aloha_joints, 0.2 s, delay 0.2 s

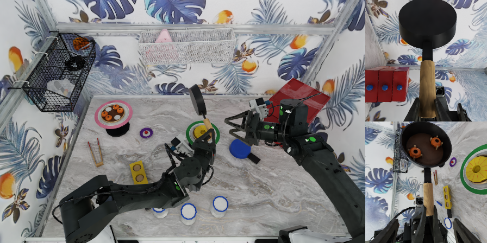R joints 13 71 66 -23 -50 54, 310 -106 313, 39 87 -30, 10 -37 -92, 73. L joints -62 92 49 53 -39 -91, 304 -46 283, 91 -39 12, -7 15 99, 20. Camera -116 58 874, 62 -1 -78, -1 -100 1
[-1.075, 1.606, 0.847, 0.917, -0.674, -1.589, 0.21, 0.220, 1.242, 1.153, -0.398, -0.876, 0.938, 0.79]

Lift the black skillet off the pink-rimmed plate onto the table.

[-1.133, 1.673, 0.886, 1.128, -0.786, -1.599, 0.00, 0.225, 1.223, 1.151, -0.355, -0.858, 0.943, 0.79]
